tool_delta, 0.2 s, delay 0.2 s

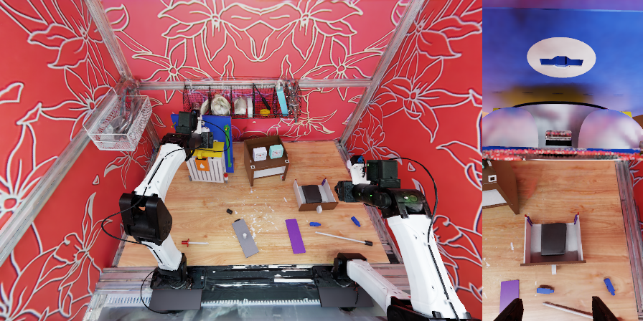R 368 594 384, -1 77 64, 100 0 1, 59. L -181 572 630, 5 64 77, 100 0 -6, 85. Camera 862, -1 75 66, 100 1 0

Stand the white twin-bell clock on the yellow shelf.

R500500500500500500500 L492502507500499501460
